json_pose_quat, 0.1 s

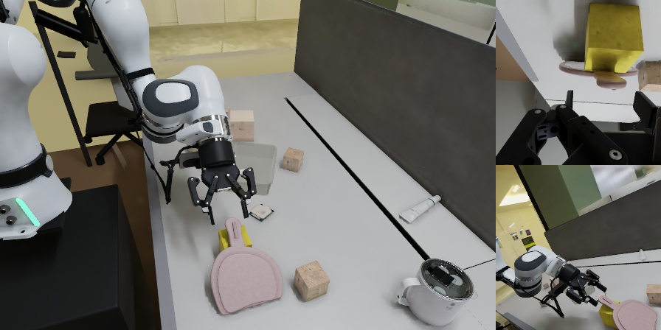R 396 -184 114, -2 -77 -64, 100 1 -3, 70. Camera 283 -641 607, 25 76 -60, 95 -31 1
{"arm": {"position": [0.396, -0.184, 0.114], "rotation": [0.289, 0.634, 0.648, -0.309], "gripper": 0.070}}

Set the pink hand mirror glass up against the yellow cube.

{"arm": {"position": [0.402, -0.184, 0.103], "rotation": [0.303, 0.640, 0.635, -0.308]}}
